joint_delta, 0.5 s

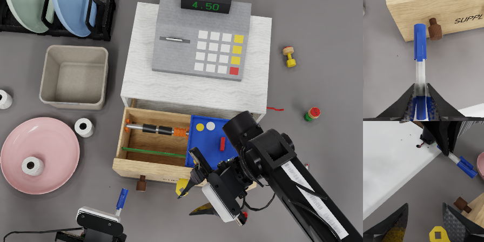R joints 31 97 83 -74 -56 -102, 197 -20 189, -44 68 -58, 76 63 15, 38. L joints -74 62 54 -65 -28 -55, 143 133 150, 52 -9 -85, -23 -97 -3, 9. Camera 160 5 907, 28 0 -96, 6 -100 2

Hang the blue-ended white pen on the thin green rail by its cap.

R568592611508520505499 L365487444501361556491
